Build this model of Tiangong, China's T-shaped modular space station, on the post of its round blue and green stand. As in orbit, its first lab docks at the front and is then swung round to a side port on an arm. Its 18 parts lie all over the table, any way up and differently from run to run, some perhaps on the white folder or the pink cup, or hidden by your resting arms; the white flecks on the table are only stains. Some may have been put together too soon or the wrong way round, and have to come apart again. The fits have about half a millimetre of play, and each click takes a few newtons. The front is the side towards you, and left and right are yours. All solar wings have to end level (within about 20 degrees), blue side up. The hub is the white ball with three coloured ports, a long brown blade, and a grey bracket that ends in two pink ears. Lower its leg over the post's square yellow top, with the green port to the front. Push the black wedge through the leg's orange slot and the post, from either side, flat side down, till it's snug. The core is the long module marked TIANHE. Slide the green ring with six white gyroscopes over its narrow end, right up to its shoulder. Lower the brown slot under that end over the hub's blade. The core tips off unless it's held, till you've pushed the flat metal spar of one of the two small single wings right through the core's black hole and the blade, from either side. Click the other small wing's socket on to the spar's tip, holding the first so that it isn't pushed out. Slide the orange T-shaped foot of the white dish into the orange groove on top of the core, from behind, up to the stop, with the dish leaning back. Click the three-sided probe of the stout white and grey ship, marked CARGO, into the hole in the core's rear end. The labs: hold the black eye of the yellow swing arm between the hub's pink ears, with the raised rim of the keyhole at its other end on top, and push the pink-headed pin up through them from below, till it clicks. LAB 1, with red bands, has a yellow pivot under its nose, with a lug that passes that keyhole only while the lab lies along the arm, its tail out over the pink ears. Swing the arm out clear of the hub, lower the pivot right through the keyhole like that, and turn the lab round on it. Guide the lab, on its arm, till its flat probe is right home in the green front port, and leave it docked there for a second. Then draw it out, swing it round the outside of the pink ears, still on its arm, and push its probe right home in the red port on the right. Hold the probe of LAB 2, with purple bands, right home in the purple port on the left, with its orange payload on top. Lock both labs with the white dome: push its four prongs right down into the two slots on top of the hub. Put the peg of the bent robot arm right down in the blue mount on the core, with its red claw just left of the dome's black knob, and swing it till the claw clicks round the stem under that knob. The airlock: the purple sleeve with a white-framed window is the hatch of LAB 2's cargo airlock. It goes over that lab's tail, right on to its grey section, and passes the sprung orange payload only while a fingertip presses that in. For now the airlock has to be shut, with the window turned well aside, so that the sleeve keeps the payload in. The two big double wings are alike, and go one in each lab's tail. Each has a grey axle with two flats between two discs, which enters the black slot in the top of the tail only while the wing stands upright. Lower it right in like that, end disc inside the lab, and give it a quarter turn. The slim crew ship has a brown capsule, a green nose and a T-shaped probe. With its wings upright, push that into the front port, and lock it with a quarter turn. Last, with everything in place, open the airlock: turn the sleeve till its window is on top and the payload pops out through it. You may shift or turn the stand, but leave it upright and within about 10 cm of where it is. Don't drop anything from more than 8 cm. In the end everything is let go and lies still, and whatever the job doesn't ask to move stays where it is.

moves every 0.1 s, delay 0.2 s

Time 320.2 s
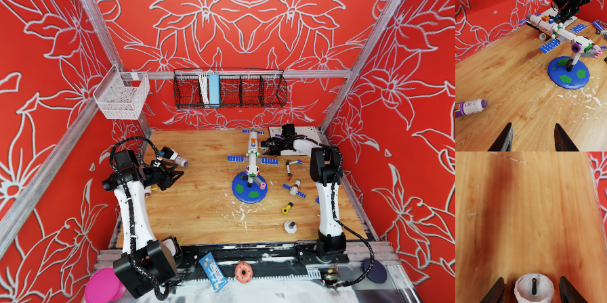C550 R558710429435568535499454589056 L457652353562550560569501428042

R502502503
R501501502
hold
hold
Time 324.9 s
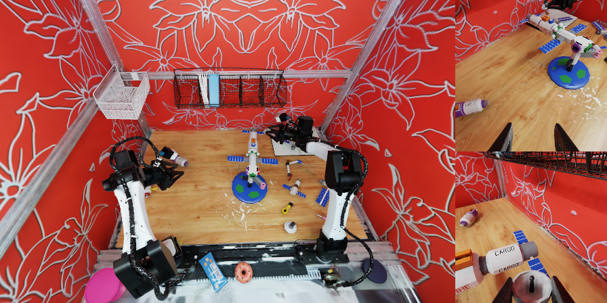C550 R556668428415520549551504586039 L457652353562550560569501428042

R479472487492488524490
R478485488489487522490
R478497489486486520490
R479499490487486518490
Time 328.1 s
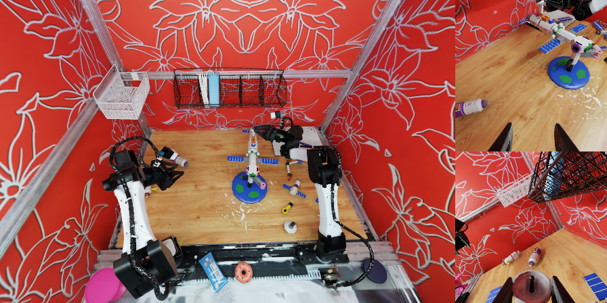C550 R538660421403484519509548587039 L457652353562550560569501428042

R501502499
R500502498
R500503497497499500490
R500502497497498500490
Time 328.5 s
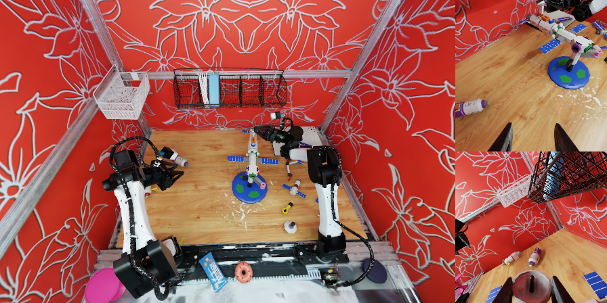C550 R538660421403483520509548587039 L457652353562550560569501428042

R500501497498498499490
R500501497
R499501497
R500501497498498499490
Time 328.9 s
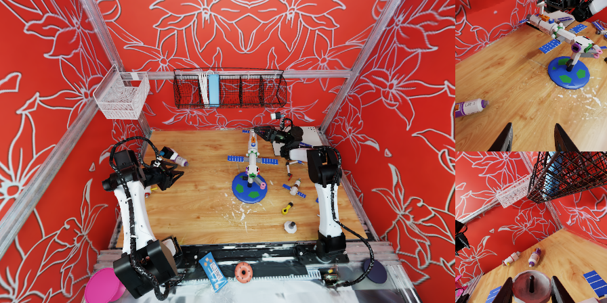C550 R538661421404483520510549587039 L457652353562550560569501428042

R500501497
R500501497
R499501497
R500500498
R500498500
R500498500
R500498500
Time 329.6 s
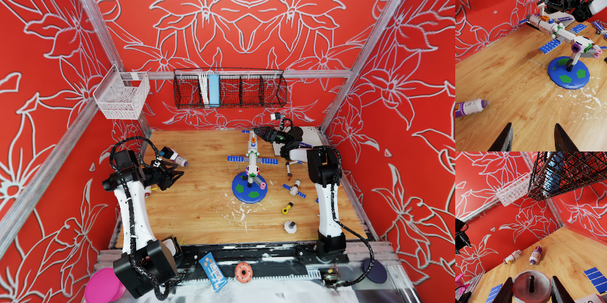C550 R538662420403484519509550586039 L457652353562550560569501428042

R500498500
R500498500
R500498500
R500498500
R500497500
R500498500
R500497500
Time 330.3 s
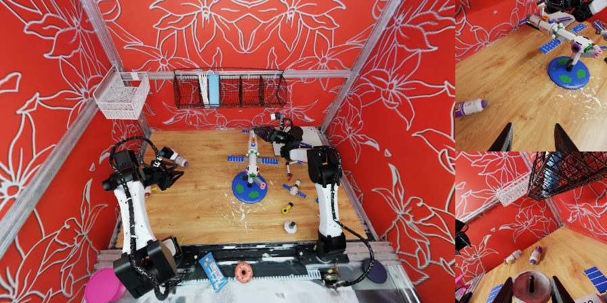C550 R538662420403484519509551586039 L457652353562550560569501428042

R500498500
R500498500
R500498500
R500498499
R500498499
R500498500
R499498497
R499498494501499500490
R498498493
R498499491
R498499490
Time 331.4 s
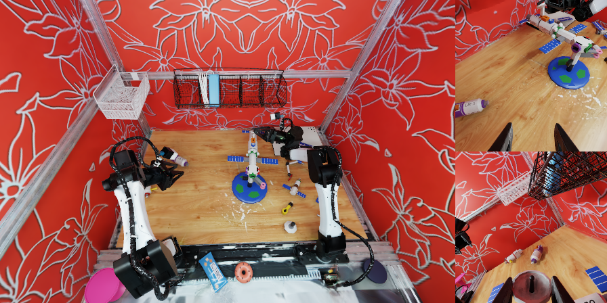C550 R538661419403485518508551586039 L457652353562550560569501428042

R498498492
R498498492502502501490
R498498491503502501490
R498499491503502501490
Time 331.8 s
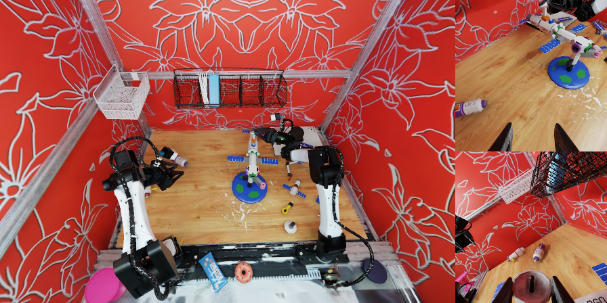C550 R538661417403485518508552585039 L457652353562550560569501428042

R497499493503501501490
R496499494503500501490
R496499495
R496499495
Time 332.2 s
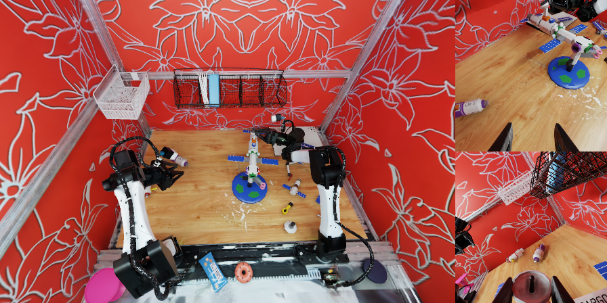C550 R539661416403485519509552585039 L457652353562550560569501428042

R496499496
R496499496
R497499497
R498499498
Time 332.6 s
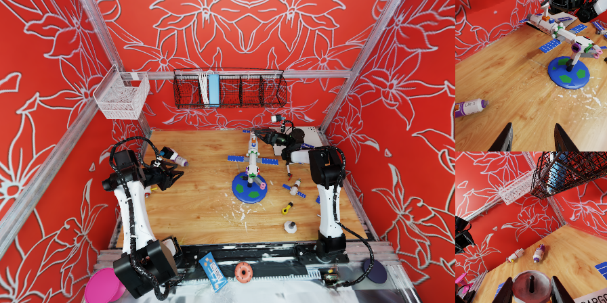C550 R538661416403484519509551586039 L457652353562550560569501428042

R498499498
R498499498
R498499499
hold
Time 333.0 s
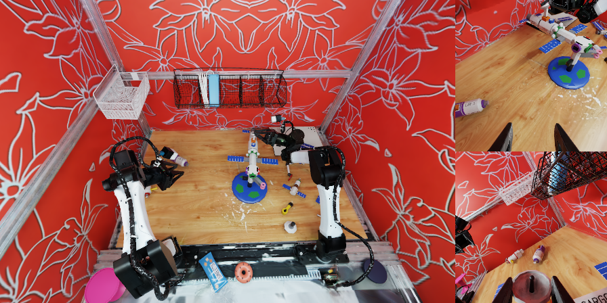C550 R538661415403483519509550586039 L457652353562550560569501428042

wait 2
R500499500 L514506497500501501500
R500498501500501500490 L527512494499503501500
R501498502 L526513494499502502500
R501498502500501501514 L525514496499500503500
R501499502500501501512 L525516499499498503500
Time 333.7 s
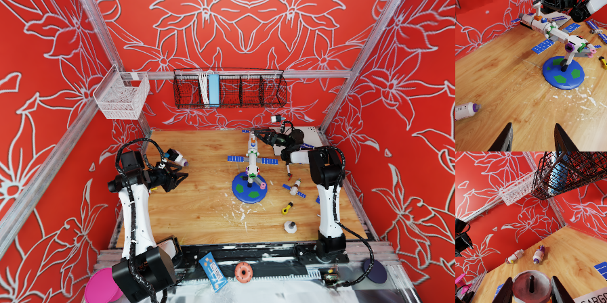C550 R538661415403483519509550586039 L463654351565550557565500424042

R501499502500501501511 L531521498498499503505
R503499504 L520513501499497503505
R505500505 L518511505501495503500
R505500505 L521512505501495503500
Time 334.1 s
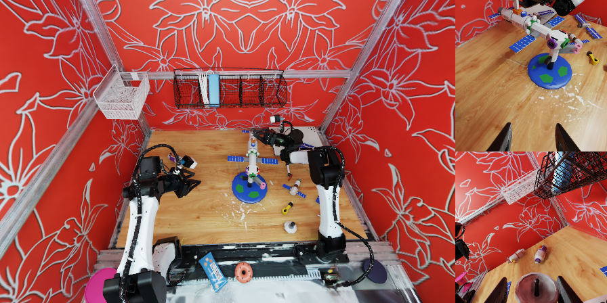C550 R537661414403483518508549587050 L475660347568553551560499420045

R505500505 L529517502501497503500
R511501504 L531516502501496503500
R517502503 L531514506502495503500
R520503501 L531513507503494502500
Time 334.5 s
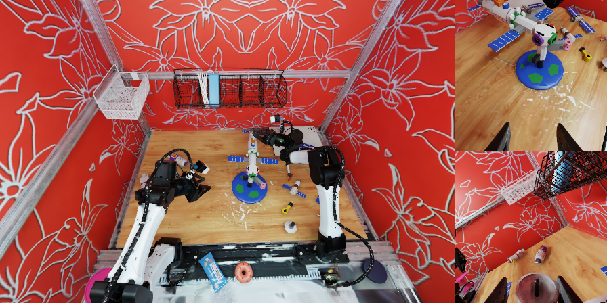C550 R537661414403483518507550586050 L485666344569556546557498418046

R525505500500503500500 L531512508503493502500
R525507499 L532512509503493501500
R525507498499502499500 L534512510503493501500
R517503498 L522506513505492500500
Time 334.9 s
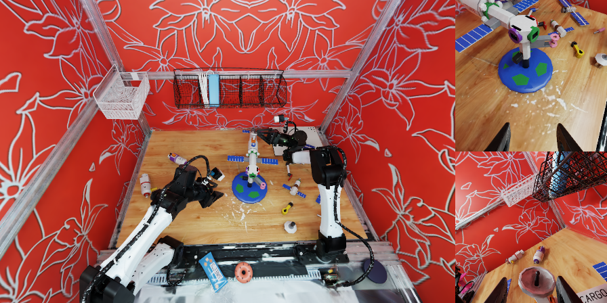C550 R542660415404482520509549587050 L497672340568561541553498415046

R515500502499505499500 L524505512505493499500
R515497506499508499500 L528504510505494499500
R517495510499511499500 L537508506504496499500
R516496513499511499500 L528506507504495499500
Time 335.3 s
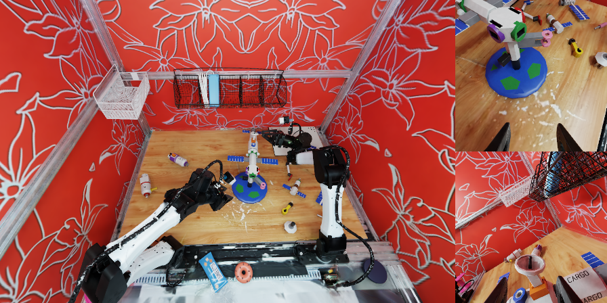C550 R547662414404483522511549586050 L507677339566563540553498415046

R518500518498514498500 L527504509505494498500
R518505520496516497500 L531503509505495497500
R519506522496519496500 L538507506505496498500
R517506519496516497500 L531502507505496497500
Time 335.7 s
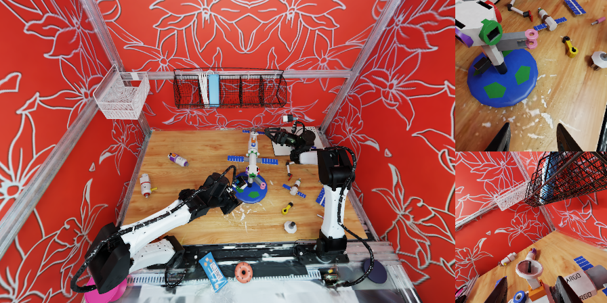C550 R551658416406483530519548586050 L517683337565566537551498414046

R518508519497516495500 L533496509506496496500
R520513518496517494500 L538492510506496495500
R522515517495519492500 L546495507506497495500
R519513514496516493500 L538491508506497494500
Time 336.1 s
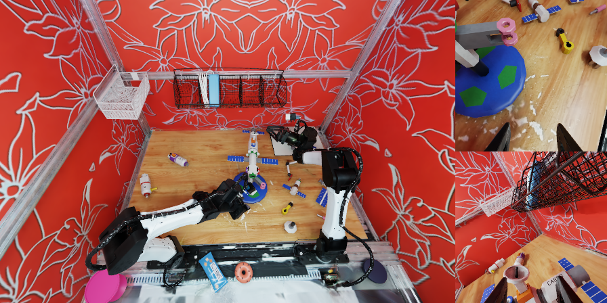C550 R554658420410486542531548582050 L525690335563570534548498413046

R519514512496515491500 L538491509506497494500
R520517511496515490500 L541491509505497494500
R522521509494516488500 L549494507505498494500
R519518508495513490500 L540494505504498494500
